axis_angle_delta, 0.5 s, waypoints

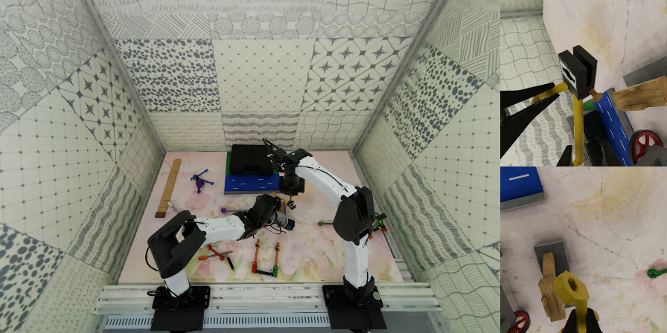R 360 -121 141, 9 -15 -99, -20 -97 13, 7. L 327 -58 132, 70 -53 -48, -32 36 -87, 24. Camera -99 53 877, 64 0 -77, -1 -100 -1

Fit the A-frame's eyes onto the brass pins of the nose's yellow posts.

right rotation: 0.89 0.01 0.46 0.1; gripper: 0.0
left position: 1.5 -0.4 0.0; rotation: -0.34 -0.89 0.30 1.6; gripper: 2.4
